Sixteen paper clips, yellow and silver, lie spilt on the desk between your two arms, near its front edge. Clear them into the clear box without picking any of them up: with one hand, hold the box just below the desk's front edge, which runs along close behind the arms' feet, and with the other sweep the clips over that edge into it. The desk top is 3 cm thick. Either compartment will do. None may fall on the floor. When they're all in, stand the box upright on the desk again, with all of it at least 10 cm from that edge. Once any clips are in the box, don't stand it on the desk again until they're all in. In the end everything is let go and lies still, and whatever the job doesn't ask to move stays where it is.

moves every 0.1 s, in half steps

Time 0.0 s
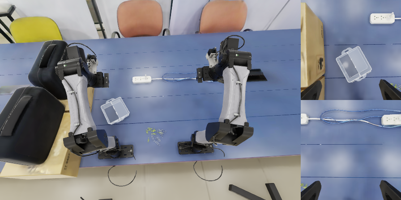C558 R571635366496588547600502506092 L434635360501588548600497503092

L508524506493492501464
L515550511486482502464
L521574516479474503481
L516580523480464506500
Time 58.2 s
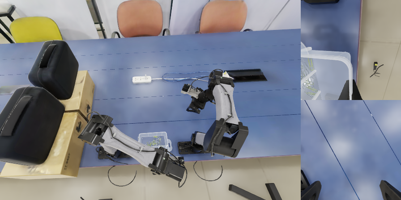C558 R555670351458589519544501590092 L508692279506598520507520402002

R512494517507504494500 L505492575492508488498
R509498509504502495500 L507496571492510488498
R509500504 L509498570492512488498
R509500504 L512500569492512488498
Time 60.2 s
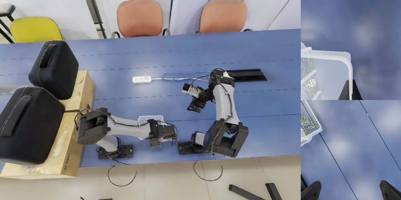C558 R557670352460589521545499589092 L505704309507598517503517402002

L523500497497502488498
L521500498496502489498
L519500498496502489498
L519500498496502489498
L519500498496502489498
L519500498496502489498
L519500498496502489498
L519500498496500489498
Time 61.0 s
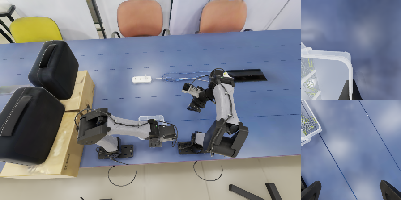C558 R557670352460589522545499589092 L505704309507598517503517402002

L519500498496500489498
L517500497496500489498
L514500498497500492498
L512500497497500492498
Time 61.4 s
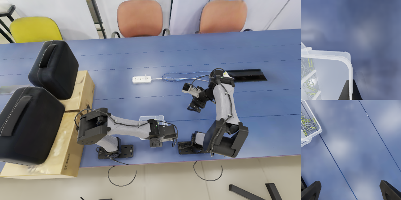C558 R557670352460589522545499589092 L506704309509598517503517401002

L512500499497500492498
L512500499497500492498
L512500499497500492498
L512500499496500494498
L512500499496500494498
L510500498498502495498
L509500495
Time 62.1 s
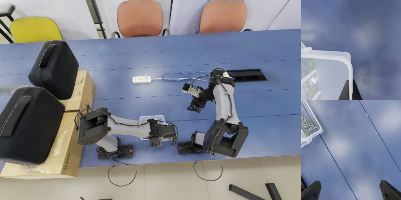C558 R557670352460589522545499589092 L507704309510598517504516401002

L509500495
L508500497
L508500497
L508500497
L508500497
L506500496
L506500496
L504500495
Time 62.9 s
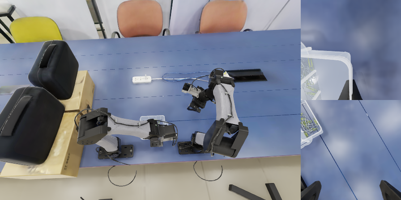C558 R557670352460589522545499589092 L507704309511598517504516401002

L503500497
L502500496
hold
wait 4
L501498498498500499540
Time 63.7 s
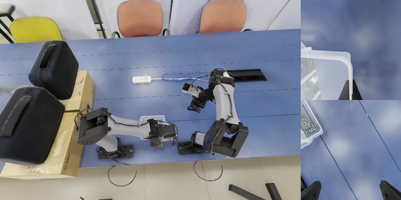C558 R557670352460589522545499589092 L507704309511598517504516401009

L501498498498500499540
L501496498498500499540
L501496498498500499515
L501474498498500499508
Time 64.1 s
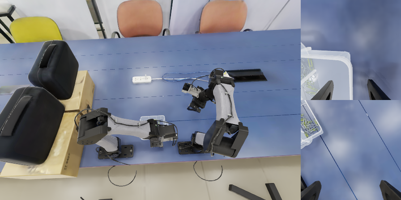C558 R557670352460589522545499589092 L507704309511598516503516401055

L501452498
L503420499
L504394500
L498386499
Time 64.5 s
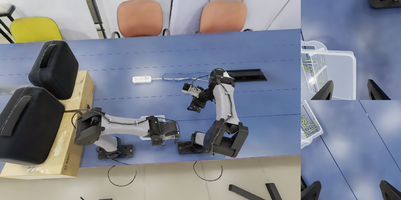C558 R557670352460589522545499589092 L511694309515597517504516401055

L486392498
L476428495498498508500
L473458496498498510500
L473480496498498510500
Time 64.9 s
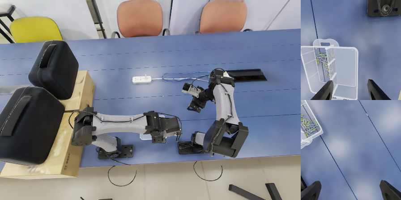C558 R557670352460589522545499589092 L510685309514598517503516401055

L481484498497498505500
L489482499
L494482499
L494480499
L494482499
L494482499
L494482499
L494482499
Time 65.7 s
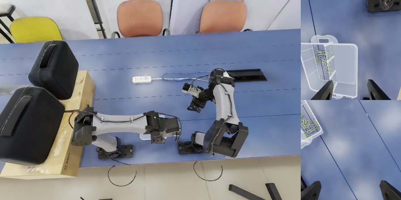C558 R557670352460589522545499589092 L509685309512598516503516401055

L494482499
L496482500
L500484500
L500492500
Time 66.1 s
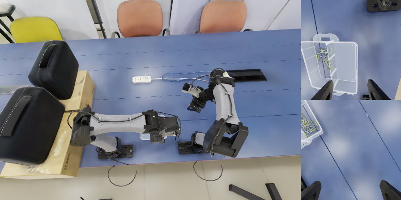C558 R557670352460589522545498589092 L508683309513598516503516401055

hold
hold
hold
hold
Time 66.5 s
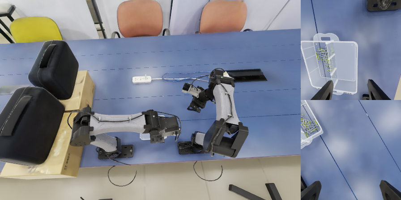C558 R557670352460589522545498589092 L508683309512598516503516401055

hold
hold
hold
hold
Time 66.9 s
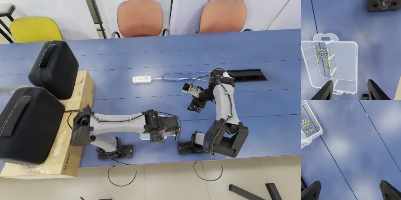C558 R557670352460589522545498589092 L508683309512598516503516401055

hold
hold
hold
hold
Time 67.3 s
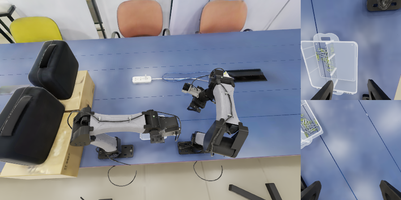C558 R557670352460589522545498589092 L508683309512598516503516401055

hold
hold
hold
hold
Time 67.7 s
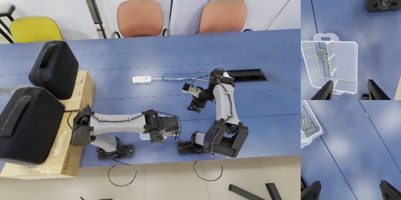C558 R557670352460589522545498589092 L508683309512598516503516401055

done
